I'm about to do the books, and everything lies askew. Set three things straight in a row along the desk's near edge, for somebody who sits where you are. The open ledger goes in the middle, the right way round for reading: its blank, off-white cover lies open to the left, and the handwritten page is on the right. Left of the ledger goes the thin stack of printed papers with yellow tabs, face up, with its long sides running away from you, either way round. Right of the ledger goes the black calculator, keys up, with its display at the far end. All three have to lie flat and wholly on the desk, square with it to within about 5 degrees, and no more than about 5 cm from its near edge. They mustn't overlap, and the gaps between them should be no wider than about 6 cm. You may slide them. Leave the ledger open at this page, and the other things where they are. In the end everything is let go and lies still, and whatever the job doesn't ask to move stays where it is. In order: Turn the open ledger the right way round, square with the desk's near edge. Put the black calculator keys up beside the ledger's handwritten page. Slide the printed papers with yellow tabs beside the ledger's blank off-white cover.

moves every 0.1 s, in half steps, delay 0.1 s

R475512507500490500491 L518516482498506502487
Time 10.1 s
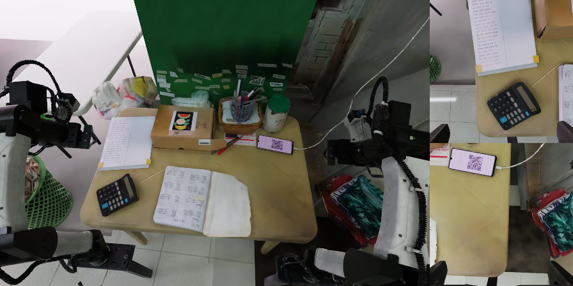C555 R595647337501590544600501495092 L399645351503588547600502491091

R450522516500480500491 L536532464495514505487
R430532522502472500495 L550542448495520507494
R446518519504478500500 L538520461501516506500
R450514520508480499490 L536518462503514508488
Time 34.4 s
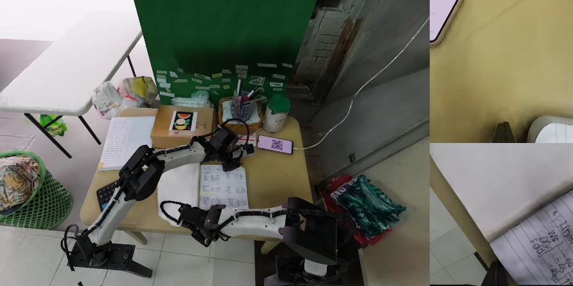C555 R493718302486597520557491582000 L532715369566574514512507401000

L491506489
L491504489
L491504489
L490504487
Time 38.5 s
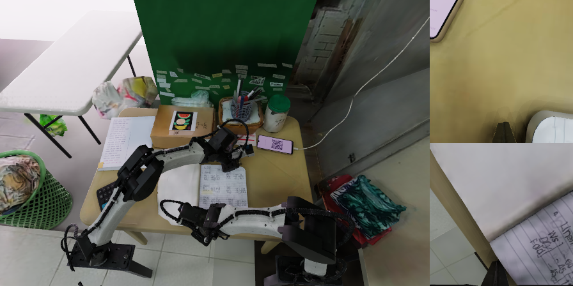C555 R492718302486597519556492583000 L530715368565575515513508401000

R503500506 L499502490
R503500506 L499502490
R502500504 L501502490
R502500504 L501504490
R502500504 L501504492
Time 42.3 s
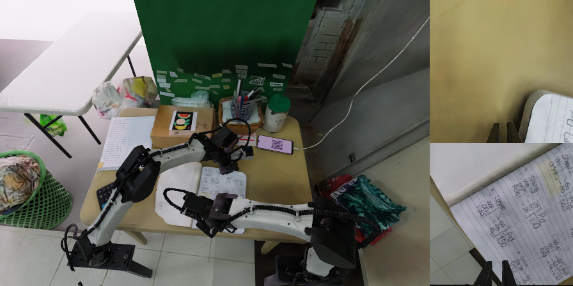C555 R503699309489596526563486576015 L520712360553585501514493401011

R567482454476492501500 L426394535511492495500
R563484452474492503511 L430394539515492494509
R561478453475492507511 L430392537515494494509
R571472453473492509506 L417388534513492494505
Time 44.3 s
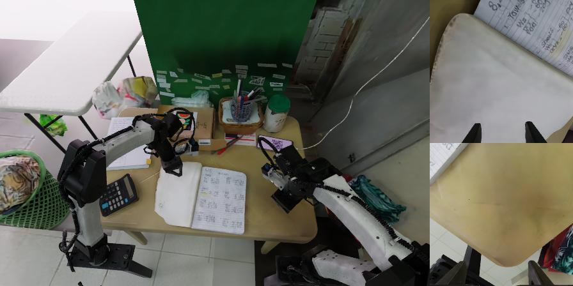C555 R563685318503599512575490565061 L465701351530594481532472410039

R507468493495486527500 L422440521520498496500
R502470496497482529508 L420444520522500495505
R506472501497484529508 L415448516522502495505
R521470510499488528505 L401452512520500498500
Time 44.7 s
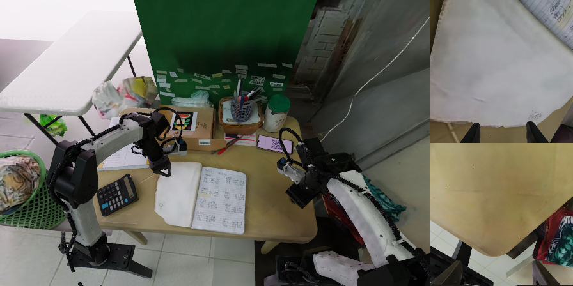C555 R577681321503599511578491561069 L452700350529593478536468412043

R501476508499486528500 L418450518522500497500
R497476510501484528508 L417454516522502497500
R502474516501484528508 L413458510520502500500
R517470524503490528505 L396460506520500500500
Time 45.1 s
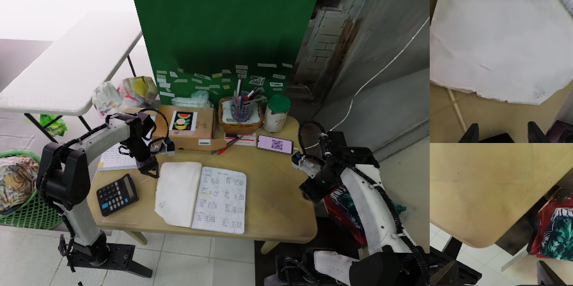C555 R586679324503599510580492560077 L443700349530592476537466414043

R498474520505486528500 L413460510522500501500
R494474521508486529508 L412460508522504501500
R499472524508486529508 L406464507521504504500
R516468532508490529500 L392466503519504506500
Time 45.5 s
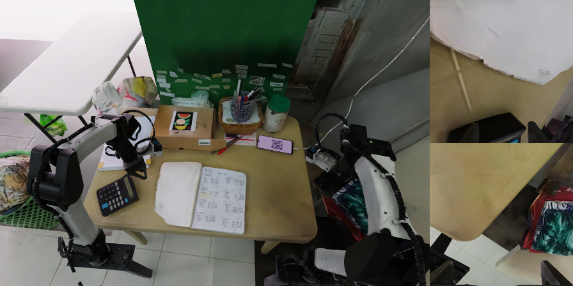C555 R597676327502600509581493558085 L433699348532591475539463416043

R495476529509488527500 L406468505521502508500
R494476531509488529508 L407466501521506508500
R498474532511488529508 L401468498519506508500
R515468543513494529505 L387470495517504510500
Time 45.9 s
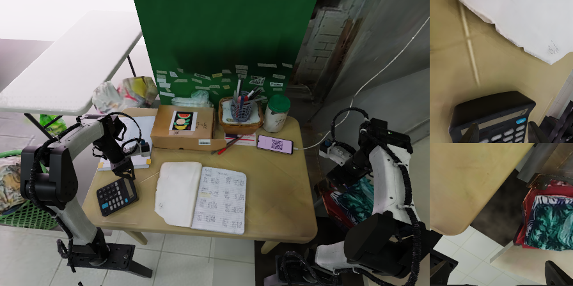C555 R607674331501600508583494556093 L422699347532591474541461418043

R498474536513492527500 L403470495517504510500
R467480526511488527500 L409480493513506511500
R442486517511486527500 L414490490511508511500
R437486515511486527500 L410496491511506511500
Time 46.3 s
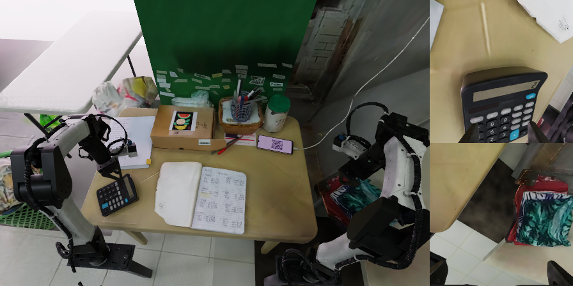C555 R615672333502600508584494555093 L411699346533591474543461419043

R438488517513488527500 L418498492509506511500
R440486519513488527500 L437508495507508509500
R440486519515490526500 L453512497507508509500
R446486519513492525500 L460514499507508509500
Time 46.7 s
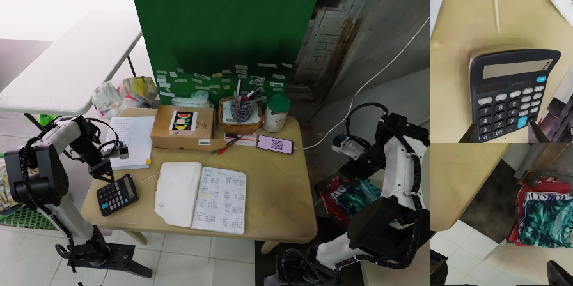C555 R613672333498600508583497556093 L405703344533590471543458420043

R454488518513492521500 L460512503511506509500
R461488515512494517500 L459510511513504509500
R471490511510496513500 L457510515515504510500
R481492506507498509500 L458510519517504510500
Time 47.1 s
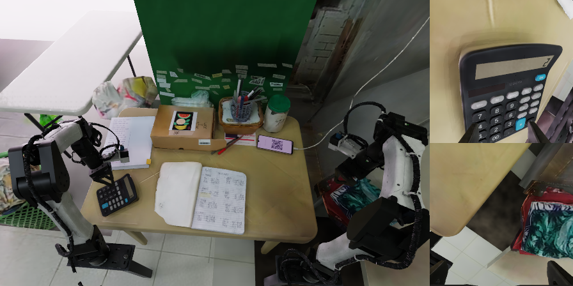C555 R609672335492599511581500558093 L404705342534588467542455421043

R486492504507500505500 L458510519517504510500
R492494503 L458506519519504510500
R498496500 L458502519520504512500
L460498519520504512500
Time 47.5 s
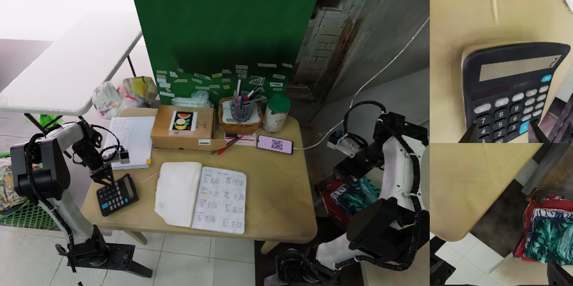C555 R607670335489598513581501559093 L404707342534588467542454422043

R502502500 L462496519520504512500
R504504500 L462494519520504512500
R504504500 L462494517520504512500
R504504500 L468492516517504510500
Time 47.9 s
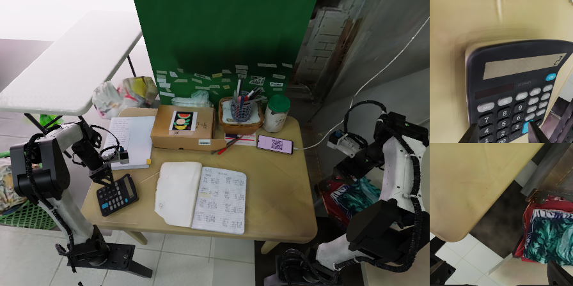C555 R607670335489598514581501559093 L402708343533589468542456421043

R502504500 L477490513515504508500
R502504500 L489486509513502505500
R502504500 L495488507508500503500
R504504500 L498494502
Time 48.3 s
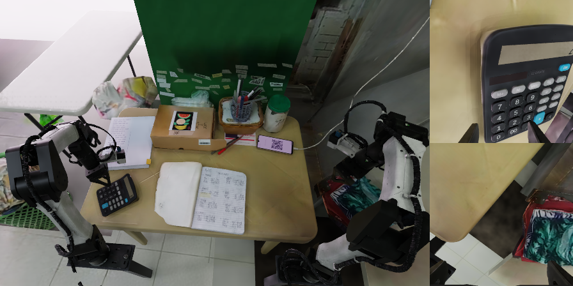C555 R607670335489598514581501559093 L399707345529592474542463417043

R502504500
R502504500
R502502500
R502500502
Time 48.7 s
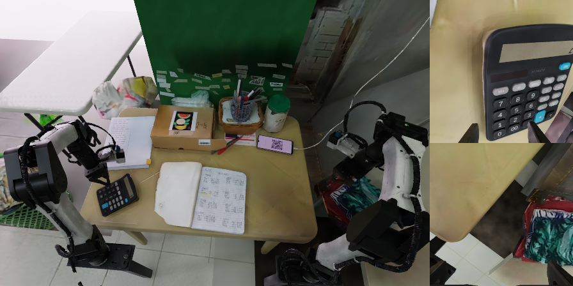C555 R607671335489598513581501559093 L399707345529592474542464417043

R502500502
hold
R477508489500506500500 L504506498
R449516478500512500500 L505512495
R426520469500516500500 L507518495
R447508480502516498500 L506512499
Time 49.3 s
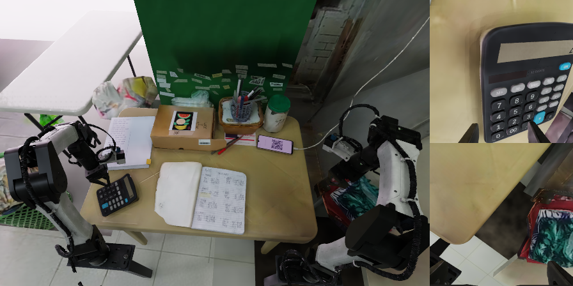C555 R600673332489599513582502557093 L399708343529592473542463417043

R452508484502520498500 L506512503
R450516482500524498500 L507512505
R430524474498524498500 L506516501
R451514482500520498500 L506512501
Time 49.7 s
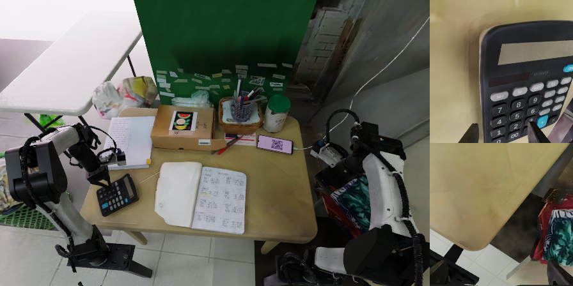C555 R589676327490599513586502552093 L399710343529592474542463417043

R456512485502522498500 L506512503
R452516486502526498500 L507512505
R435524476500526498500 L506516503
R452514484502522500500 L506514501
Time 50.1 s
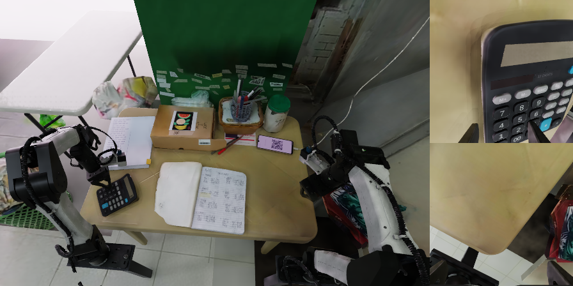C555 R579678322491599513589502546093 L399711344529593475542464417043

R456512487502526500500 L506516501
R450516486502528498500 L506518501
R433522478502528498500 L508520501
R452516486502524498500 L508518501
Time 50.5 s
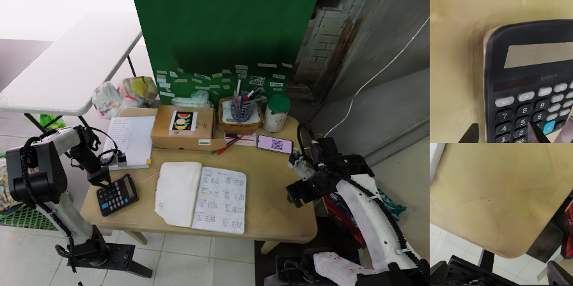C555 R567681317492599512592502540093 L399712344528593476543465416043

R456512489504528498500 L508520501
R450516490504530498500 L508522499494498497500
R433522480504530498500 L508526497494498497500
R454514487504526498500 L508522497494498497500
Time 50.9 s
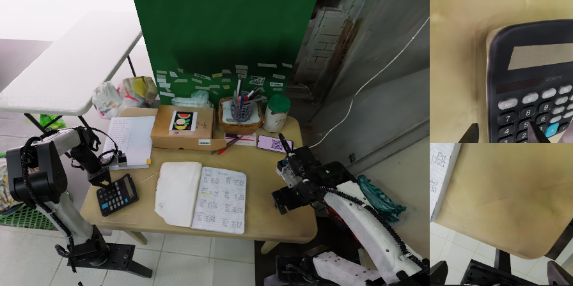C555 R557684312494599512594502533093 L399713344528593476543465416043

R457514491506530497500 L508522499494498497500
R449516492506532497500 L508522501494498499500
R431522482504530498500 L508526499494498497500
R453518492502528498500 L508524499494498497500
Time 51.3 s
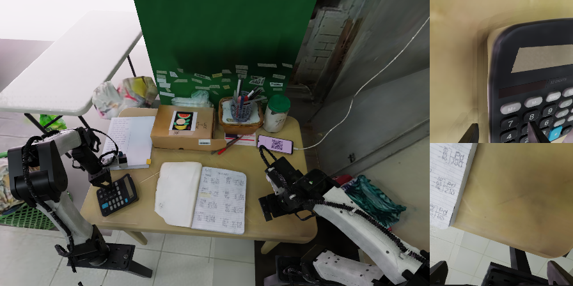C555 R549686308495599514596501526093 L399714344528593476543465416043

R453522494502530496500 L508520497494498497500
R447524492504532496500 L508516499
R429528482504528496500 L508514497
R449522492504524496500 L508514497494498499500
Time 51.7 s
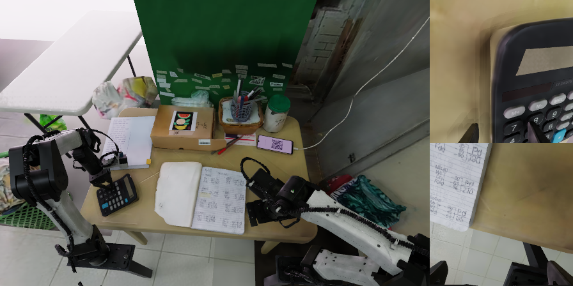C555 R540689304497599513598501518093 L399715344528593476543465416043

R447518496506528497500 L508512497494498499500
R439516495506528497500 L508512497
R420518487506528497500 L506508497
R435508498508522501500 L506508497
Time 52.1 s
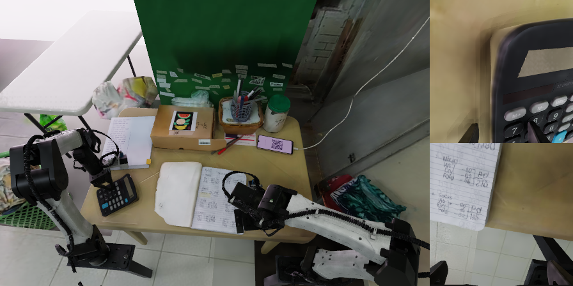C555 R531693299501599512600498509093 L399716344529592475543464417043

R434506500510526503500 L506508497
R431508496508526501500 L504508498
R414514488508526499500 L504508498
R435512496508520499500 L504508498
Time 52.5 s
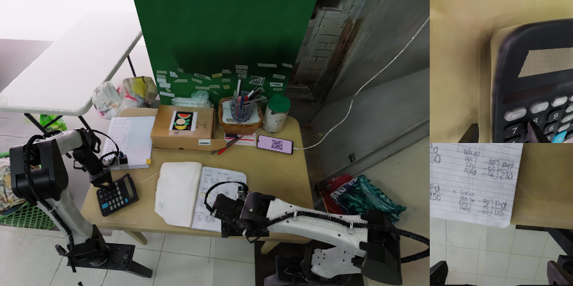C555 R521696296501599513600499500093 L399716344529592475543464417043

R443520499508520501500 L506508497
R450526502508520501500 L506508497
R445532498508518499500 L504508498
R452526500506514499500 L504508498
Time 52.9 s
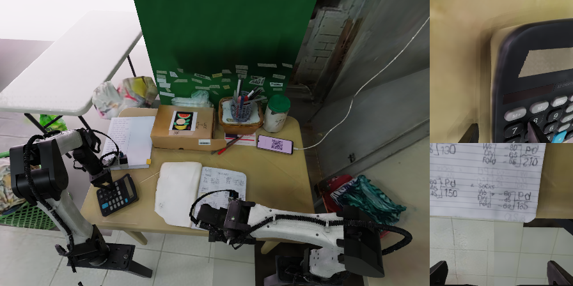C555 R513701292503599513600498491093 L399716344529592475543464417043

R465524508508510501500 L506508499
R477524513508508501500 L504508498
R484528514508504499500 L506508497
R491532511505502495500 L504508498
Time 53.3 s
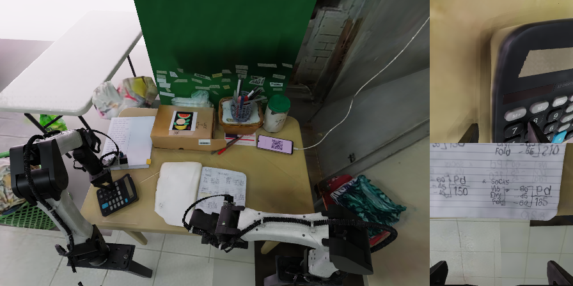C555 R509703293500599514599502488093 L399716344529592475543464417043

R499536508505502491500 L504508498
R505538507505502491500 L506508497
R507536507505500491500 L506508497
R507536507505500491500 L504508498
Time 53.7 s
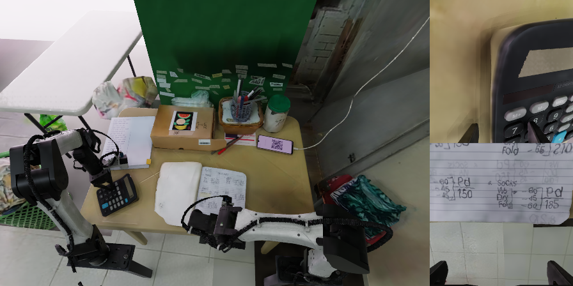C555 R509706293499599514599503487093 L399716344529592475543464417043

R505530507505500491500 L504508498
R505526507505500491500 L504508500
R507522507505500489500 L504508498
R507520507505500489500 L504508498
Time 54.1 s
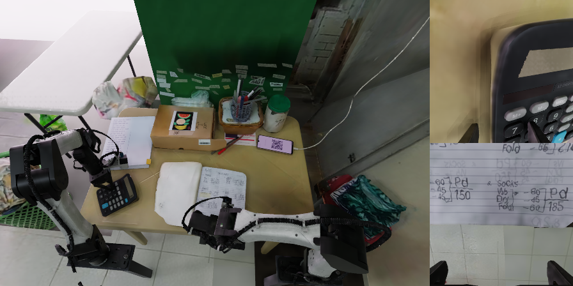C555 R508707293499599514599503487093 L399716344529592475543464417043

R509520505505500489500 L504508498
R509518505505500489500 L504508498
R507514505503500492500 L506508497
R505508505 L504508498
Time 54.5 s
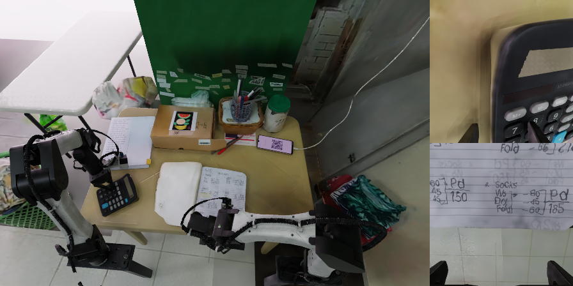C555 R509709293502599516599500488093 L399716344529592475543464417043

R502502504 L504508498
L504508498
L504508500
L506508497
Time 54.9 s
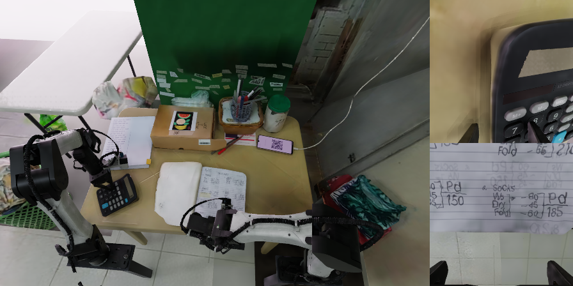C555 R509710293503599516599499487093 L399716344529592475543464417042

L504508498
L504508498
R500520498 L506508497498500498494
R498540496 L506508497498500498494
R498548496 L504508500498500498488
R498544496 L502508502500500500488
R492528499 L501510506502500500488
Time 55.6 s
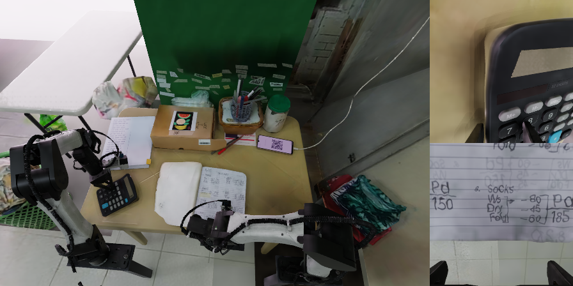C555 R510716293506599516599496487093 L400715343530592473543462418032

R490518501501502506500 L499510508502500502488
R495512509 L501510508502500502494
R500510514 L499512508502502502494
R505508524500498502500 L499494508504502502494
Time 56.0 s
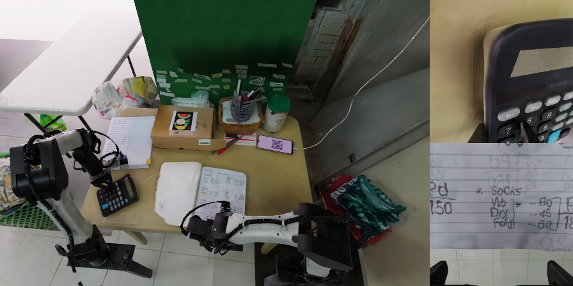C555 R509717294504599516599498487093 L400715343530591473543461419031

R510506531500496500500 L499478510504502502504
R514506535500492500500 L505456511504500500500
R515506528500488500500 L511440511506500497504
R513506523500486500500 L515432510505500495500
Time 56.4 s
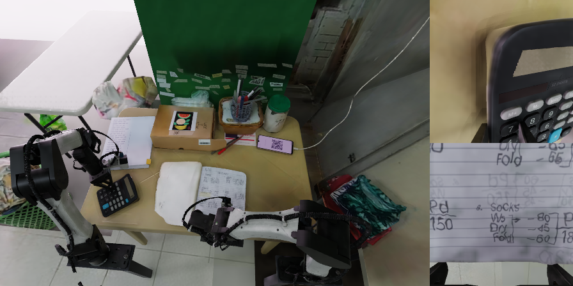C555 R510718298504599516599498488093 L399714345530592475544463418027

R510502519500488502500 L522426501503500494500
R506500517500490504500 L526422497503498492504
R504498516500492504500 L528424495503498492500
R502496514500492504500 L526428495503498492500
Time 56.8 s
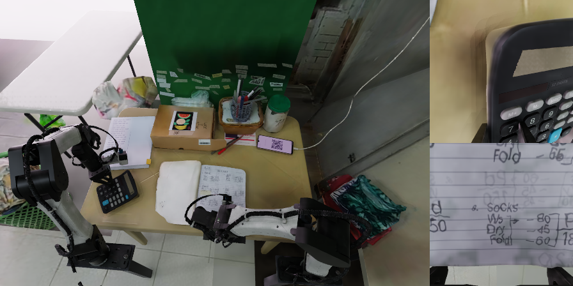C555 R512718299505599516600497491093 L401710345531592476543464418027

R499494512501494506500 L526432495503498492500
R499496510501494506500 L524436495503498492500
R499494510501494506500 L524436495503498492500
R499494512501494506500 L524436495503498494500
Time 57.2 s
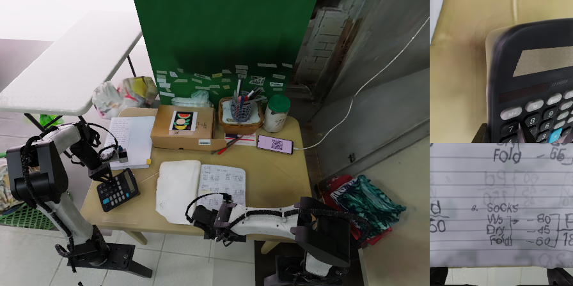C555 R512719300505599516600496492093 L402707346533591476543463418027

R499494512501496506500 L522438495503498494500
R497494508501496506500 L519444494503498494500
R497494506501496506500 L517448494503498494500
R496494504501498506500 L515452494504500496500
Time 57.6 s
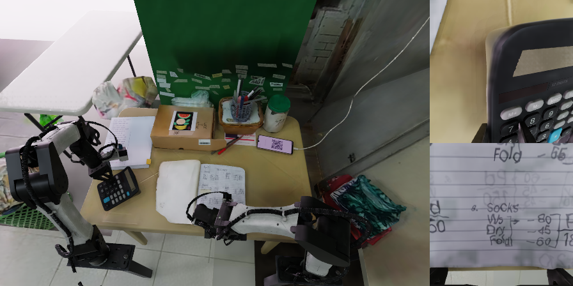C555 R512719301505599516600496493093 L403706346533591476543463418027

R496494504501498506500 L515452494
R496494504 L513452494
R496494502 L513458494
R496494500 L509474491
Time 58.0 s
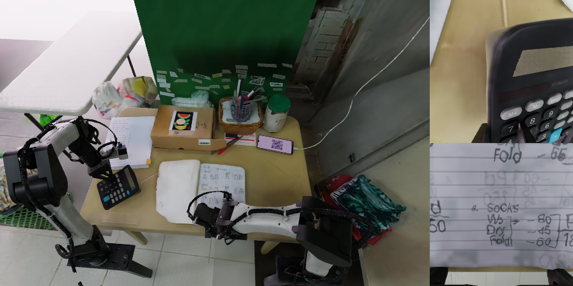C555 R513718302503599516600498494093 L404700346534592479543465417027

R494494499 L507492491
R494496499 L503500494
R496496498
R496496498 L498504500
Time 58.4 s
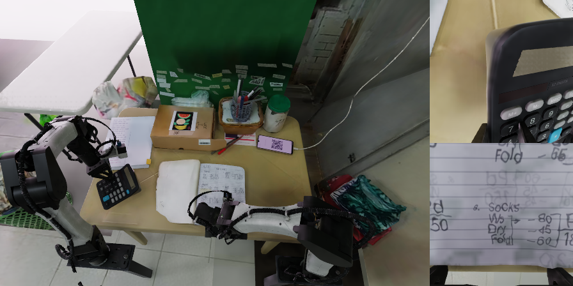C555 R512718302503599516600498494093 L405699345535591478543463417027

R496498498 L498504502
L498504502
L498504502
L498504502
L498504502
L498504502
L498504502
L498504502
R497498490 L527494503500490500500
R498496480 L555484504500478500500
R497494472 L581474504502470498500
R499494474 L565476504506474497500
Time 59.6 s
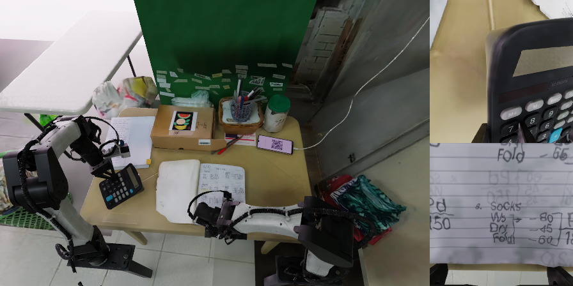C555 R511718300501599516600499495093 L413697345536591478548462421026

R506476479 L565474506506468497500
R513458488 L570478510506464497500
R519442488500504496500 L582476512506462499500
R517450488500504496500 L568480512508470497500
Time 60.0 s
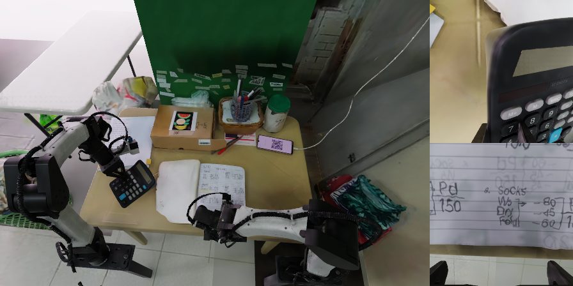C555 R511713299499599517600502495093 L422694344537591482557462427026

R529450489497502494500 L566480514508468497500
R545450489497500490500 L570484514508464497500
R553440490497496490500 L584482514510462497500
R543450493497496492500 L570484514511470495500
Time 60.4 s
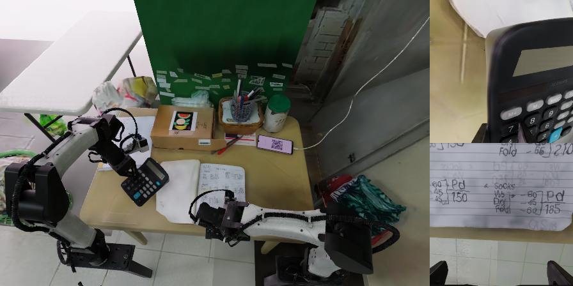C555 R514705298498598517600503496093 L433691343538591486566462435026

R560460497497490490500 L570484516511470493500
R579470503497486488500 L574490515509468493500
R599472504495482489500 L588490514511468493500
R588486496494484487500 L572490516513474492500
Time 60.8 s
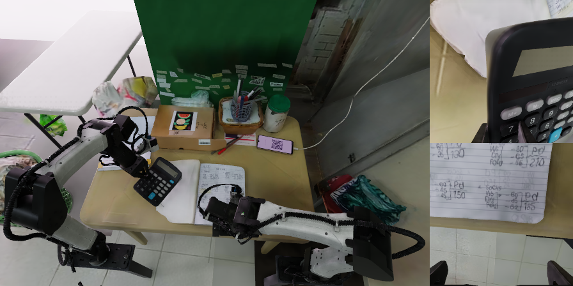C555 R520697300494598519600506500093 L445690340539591489573462444026

R590492491492482485500 L571488520513474492500
R592496491492478483500 L575490519515472492500
R608492495492478483500 L590492515515472492500
R586494492492480485500 L573492520517478492500
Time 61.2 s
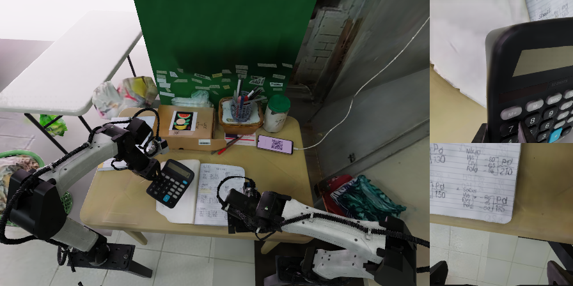C555 R532693302494598519600505507093 L456690337539591490578461451026

R584494492492478485500 L569492522517476492500
R588496492490476485500 L573496524517474492500
R602492496490476485500 L589498518517474492500
R579496491490478487500 L575498521517480492500
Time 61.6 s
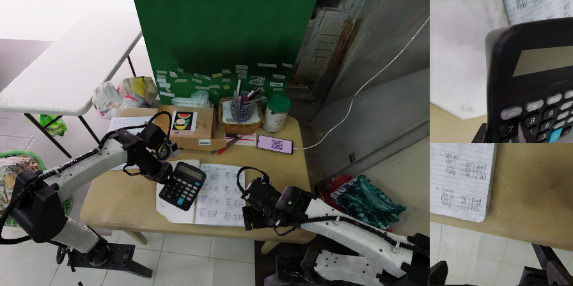C555 R543688304493598520599504513093 L466689333540591492582461458026

R575498491488474487500 L576502525517478492500
R578500495486472488500 L582506529517476492500
R591494503489474489500 L598508525517476492500
R568494494489474491500 L586502528517482488500
